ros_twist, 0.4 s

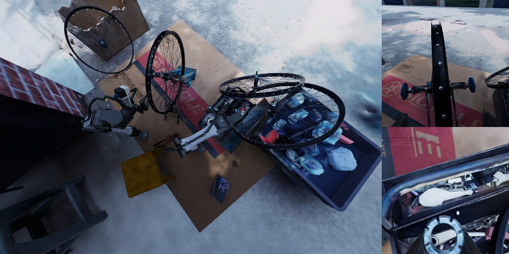R 206 -394 254, 40 19 -90, 69 -71 15, 38. L 197 -4 510, 97 -20 -15, -20 -98 0, 75. Camera 2 -359 1003, 16 15 -98, 23 -97 -11

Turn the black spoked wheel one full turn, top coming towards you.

right_twist: {linear: {x: -0.018, y: -0.018, z: -0.031}, angular: {x: -0.10, y: 0.06, z: 0.15}}
right_gripper: {position: 0.027}
left_twist: {linear: {x: 0.007, y: -0.003, z: -0.002}, angular: {x: 0.03, y: 0.00, z: 0.04}}
left_gripper: {position: 0.076}
